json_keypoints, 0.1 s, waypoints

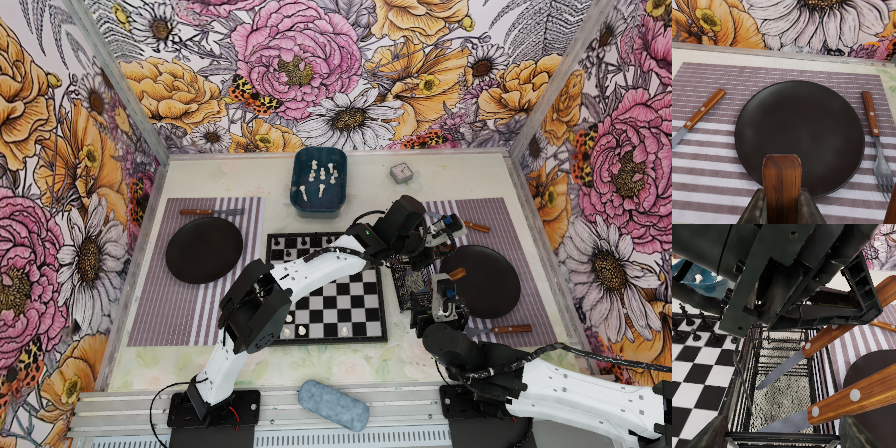R 204 -176 150, 93 12 -35, 13 -99 1, 66. L 299 -224 175, 11 -85 -51, -99 -13 1, 17. Camera -92 38 927, 53 -2 -85, -3 -100 0
{"right": {"points": [92.1, -190.2, 192.3, 198.2, -133.7, 149.8, 209.1, -219.0, 150.5]}, "left": {"points": [285.9, -121.3, 236.3, 280.3, -225.9, 174.9, 316.9, -221.2, 174.6]}}

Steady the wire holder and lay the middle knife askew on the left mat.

{"right": {"points": [91.7, -189.5, 192.7, 197.8, -135.6, 149.6, 208.2, -215.3, 150.5]}, "left": {"points": [286.0, -121.9, 237.3, 282.4, -225.6, 174.9, 314.8, -221.5, 174.6]}}
